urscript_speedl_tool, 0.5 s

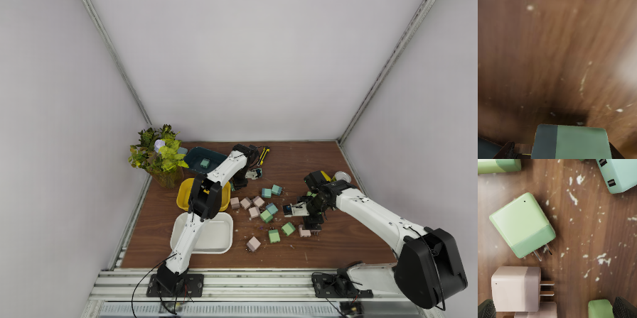R 253 727 277, -20 98 2, -3 -3 100, 88. L -32 764 471, -23 97 5, 27 11 -96, 60. Camera 799, -1 77 64, 100 2 0

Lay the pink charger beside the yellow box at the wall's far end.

speedl(in_tool([0.237, 0.094, 0.050, 0.08, 0.41, -0.23]), a=5) # right
rq_move(10) # right
speedl(in_tool([-0.136, -0.169, -0.123, 0.50, 0.10, -0.90]), a=5) # left
rq_move(177) # left
